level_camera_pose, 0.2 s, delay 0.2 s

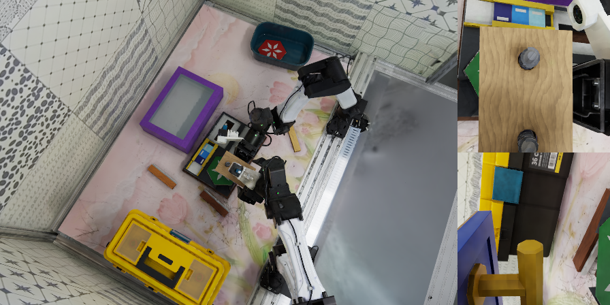R 20 1081 298, -54 12 -84, -11 97 21, 11. L 61 1010 251, -43 75 51, 52 -26 81, 87. Camera 1189, 0 95 31, 100 0 0
R505770325446512416489597521011 L515753313457575551552474581087

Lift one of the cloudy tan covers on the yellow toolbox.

R505770324446512416489597521000 L507749293452583529511473596088
